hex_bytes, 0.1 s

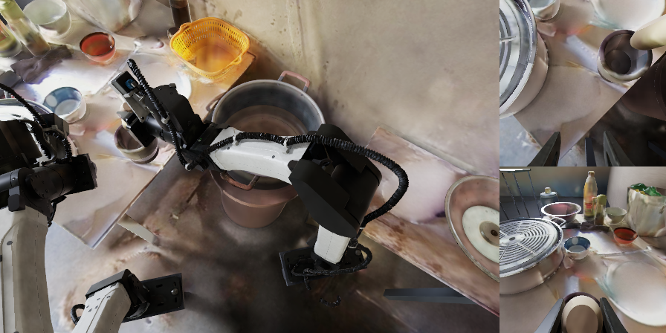R -246 508 368, -82 26 51, 53 0 85, 33. L -329 542 235, -13 83 54, 97 0 24, 41. Camera 727, 5 91 42, 100 -5 0

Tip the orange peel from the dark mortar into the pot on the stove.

7507FC82780480C808FFF8008008008008008008EB
